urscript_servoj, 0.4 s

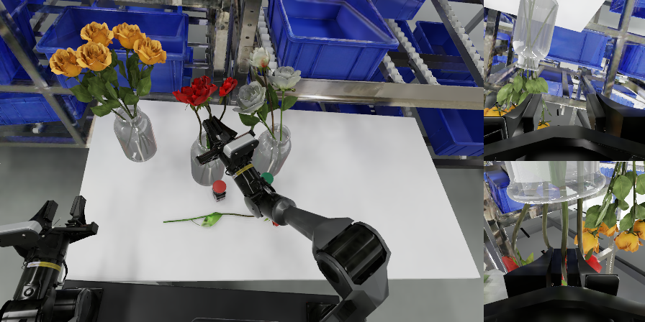R joints 40 110 -55 1 -59 7, 406 38 266, 76 62 18, -64 76 11, 5. L joints 4 11 -9 7 17 -19, 189 325 210, 96 13 -24, -18 96 -22, 48. Camera -2 15 845, 48 -9 -88, 5 -99 13
servoj([0.6976, 1.9225, -0.9643, 0.0178, -1.0321, 0.1234]) # right
rq_move(241) # right
servoj([0.0630, 0.1982, -0.1510, 0.1144, 0.3033, -0.3399]) # left
rq_move(113) # left

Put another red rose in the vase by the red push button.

servoj([0.6914, 1.9469, -0.9325, 0.0090, -1.0726, 0.1174]) # right
rq_move(125) # right
rq_move(111) # left
